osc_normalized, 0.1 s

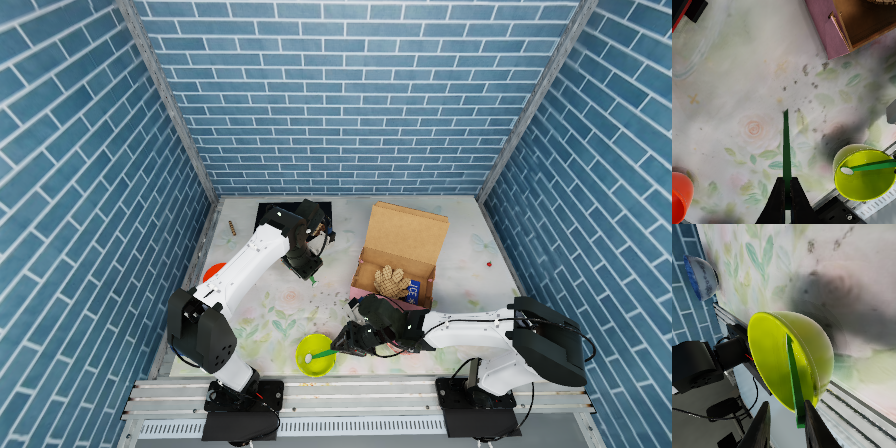R 100 62 92, -7 77 -63, -1 -63 -78, 25. L 269 144 200, 12 -12 -99, -71 -70 0, 5. Camera -135 77 889, 64 -2 -77, -1 -100 1

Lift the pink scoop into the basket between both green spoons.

[0.001, 0.021, 0.005, -0.048, -0.001, -0.002, 0.48, 0.000, 0.000, 0.000, 0.000, 0.000, 0.000, 1.00]
